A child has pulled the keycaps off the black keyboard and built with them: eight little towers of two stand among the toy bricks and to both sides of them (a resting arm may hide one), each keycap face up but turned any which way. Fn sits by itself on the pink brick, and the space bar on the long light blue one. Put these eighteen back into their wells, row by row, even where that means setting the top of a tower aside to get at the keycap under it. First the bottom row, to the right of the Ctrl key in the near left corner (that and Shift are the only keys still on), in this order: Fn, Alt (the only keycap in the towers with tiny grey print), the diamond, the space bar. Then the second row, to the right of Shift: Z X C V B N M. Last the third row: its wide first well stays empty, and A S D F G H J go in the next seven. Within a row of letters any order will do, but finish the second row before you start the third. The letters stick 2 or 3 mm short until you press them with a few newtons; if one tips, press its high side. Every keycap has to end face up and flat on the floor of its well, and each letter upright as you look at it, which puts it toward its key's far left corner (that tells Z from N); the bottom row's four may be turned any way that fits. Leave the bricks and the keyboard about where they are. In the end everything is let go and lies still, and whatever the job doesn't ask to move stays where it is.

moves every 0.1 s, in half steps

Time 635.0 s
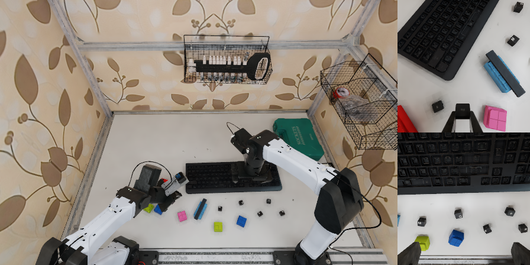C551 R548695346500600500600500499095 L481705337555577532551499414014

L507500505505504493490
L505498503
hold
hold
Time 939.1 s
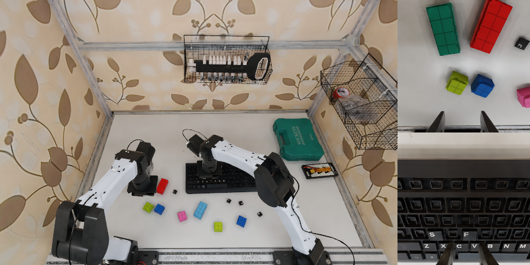C551 R511718363499600506600500502026 L450703336499600498600501499036

R505492506
R504492505
R502492504
R500492503
R500494503
R500494503
R500494503
R500494503
R500494503
R500494503
R500494503
R502496501
hold
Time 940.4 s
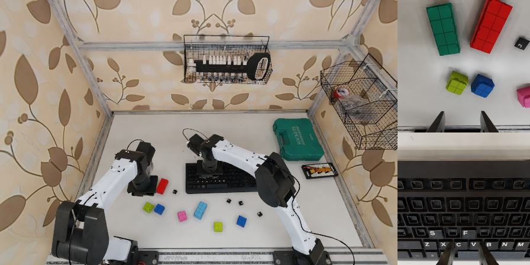C551 R511717364499600506600501502026 L450703336499600498600501499036

hold
hold
hold
hold
R509486487499510502510
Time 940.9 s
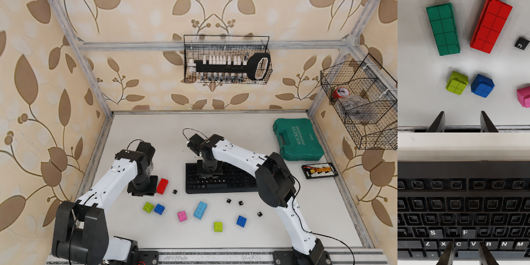C551 R511717364499600507600501502026 L450703336499600498600501499036

R519468477497522500510
R535464454496530502506
R546468439494536501500
R546484435493534500500
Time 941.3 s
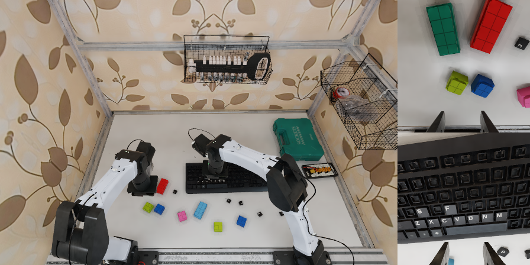C551 R517711357500600506599501488035 L450703336499600498600501499036

R544500435493534503500
R543512432493536503500
R539518435493532503500
R524518446495530504500
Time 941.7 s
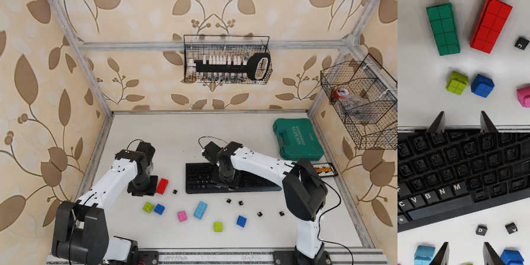C551 R528710347503600503596498471035 L450703336499600498600501499036

R511522456497528505500
R507526459497524505500
R505526462497520505500
R502522470497516505500
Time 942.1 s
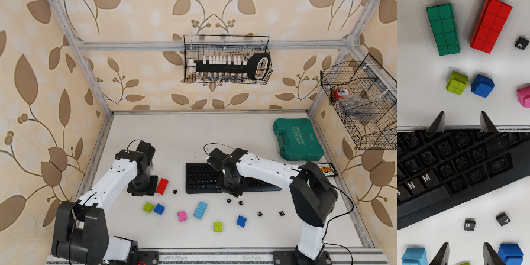C551 R531713342503600502592498460035 L450703336499600498600501499036

R495520479497514505500
R493524483497512505500
R493526483495512504500
R496528482495510504500
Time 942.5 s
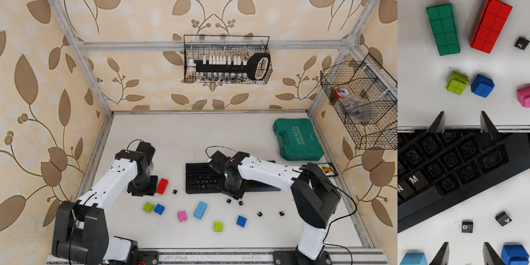C551 R532715340502600502588499453035 L450703336499600498600501499036

R494526484496510502500
R493524485496508502500
R492516487496506502500
R491514489
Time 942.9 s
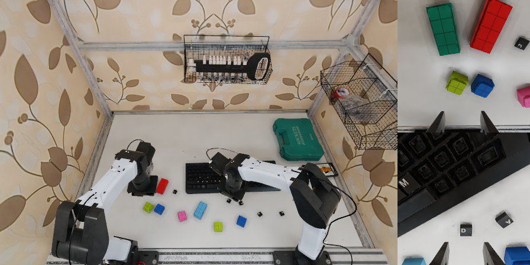C551 R532717340501600502586500449035 L450703336499600498600501499036

R492512487
R492512487
R493512485
R495512487
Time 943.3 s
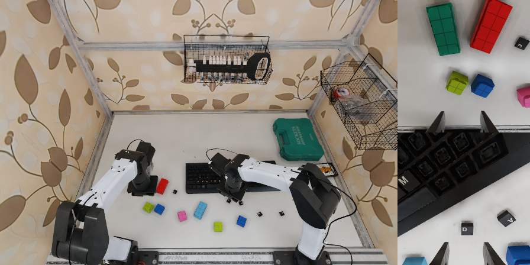C551 R532717339500600501586500448035 L450703336499600498600501499036

R497510490
R499508494
R501506498
R501506498
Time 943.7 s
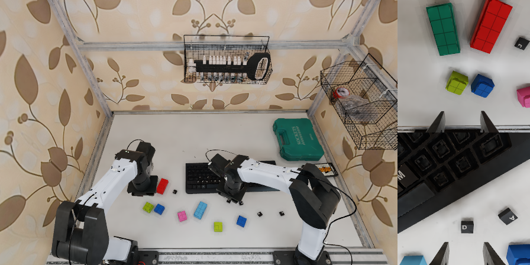C551 R531718338500600500586500448035 L450703336499600498600501499036

R501506498
R503506500
R503506500
R503506500
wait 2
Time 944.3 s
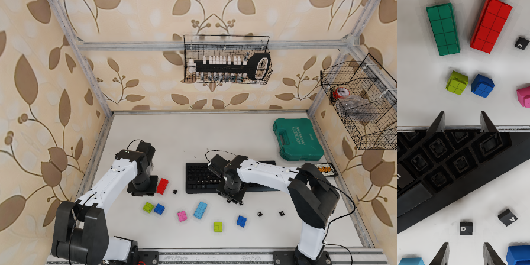C551 R531718338500600500586499449035 L450703336499600498600501499036

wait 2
R500508503
R502514504
R502518504
R504518505
R501516506
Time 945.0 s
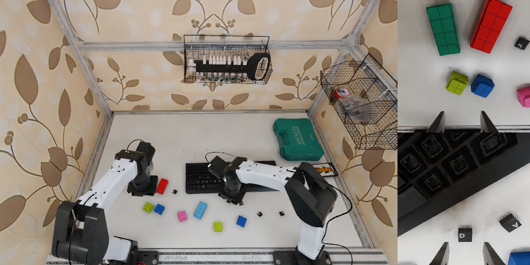C551 R532721338501600499586499449035 L450703336499600498600501499036

R501516506
R501514506
R501510506
R500504507
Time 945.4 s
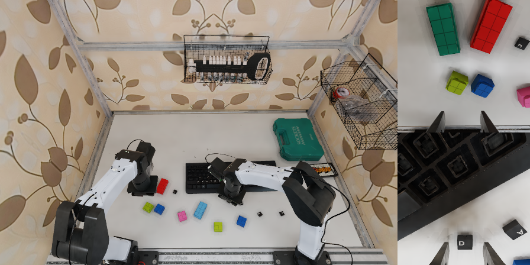C551 R532723338501600499586499449035 L450703336499600498600501499036

R500500507
R503500507
R503498507
R504498505
R502498504
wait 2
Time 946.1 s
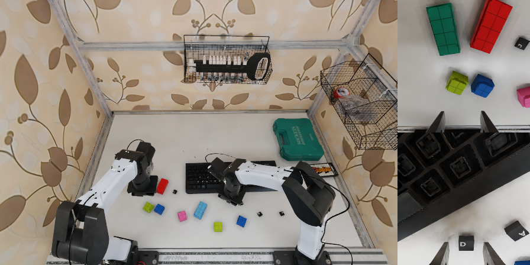C551 R532724338501600500586499449035 L450703336499600498600501499036

hold
R500498503500500500465
R499500502500500500465
R499500502500500500485
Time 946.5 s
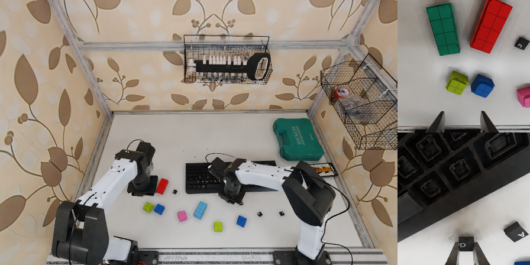C551 R532724338501600500586499449014 L450703336499600498600501499036

R499498502500500500487
R499498502500500500487
R499500502500500500487
R499474502
R499446502
R500450500
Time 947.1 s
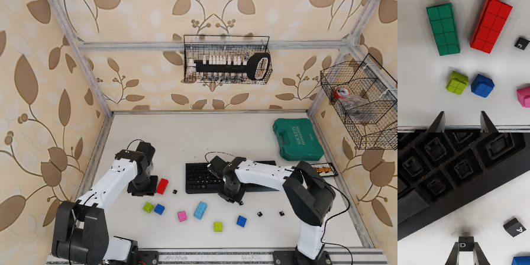C551 R531721339501600499586499449014 L450703336499600498600501499036

R502462497
R507474493
R503478495
R501478498
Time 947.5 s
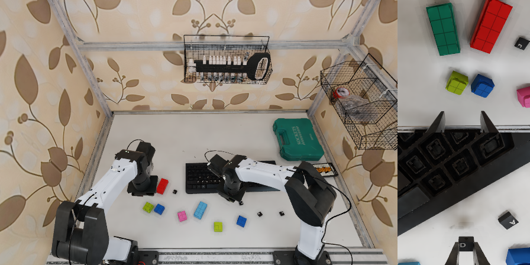C551 R532719338502600498586497449014 L450703336499600498600501499036

R500480500
R497486500
R497494500
hold
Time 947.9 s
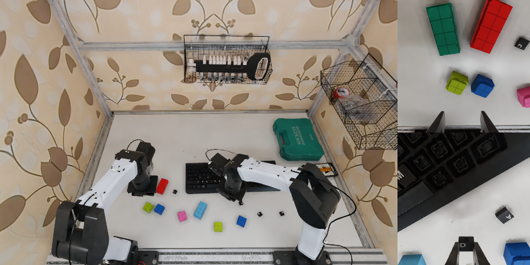C551 R532717338501600499586499449014 L450703336499600498600501499036

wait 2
R488484514507490497490
R477468525509478494490
R459466547514470490490
R452480554512464486490
